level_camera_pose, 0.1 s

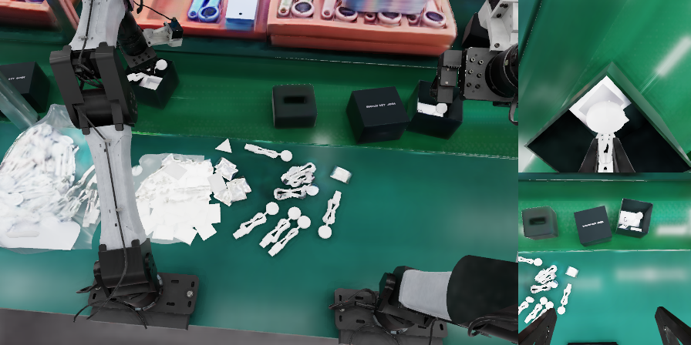R 310 400 355, 4 88 47, 100 0 -9, 95. L -279 653 654, 5 99 16, 49 12 -87, 14. Camera 717, 0 88 48, 100 0 0
R577600339504588547600500491095 L430663413505599516549512413014

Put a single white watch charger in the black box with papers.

L430667414505599515549511413000
